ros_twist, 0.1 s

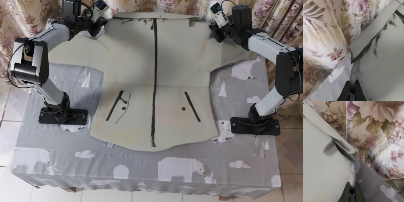R 390 -208 155, 65 51 -57, 68 -72 14, 9. L 389 255 155, 61 -57 -55, -74 -65 -14, 10. Camera -449 10 1144, 43 2 -90, 5 -100 0

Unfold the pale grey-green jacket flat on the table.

right_twist: {linear: {x: 0.022, y: -0.015, z: -0.058}, angular: {x: 0.02, y: 0.32, z: -0.01}}
right_gripper: {position: 0.000}
left_twist: {linear: {x: 0.031, y: -0.014, z: -0.066}, angular: {x: -0.01, y: 0.33, z: 0.00}}
left_gripper: {position: 0.000}
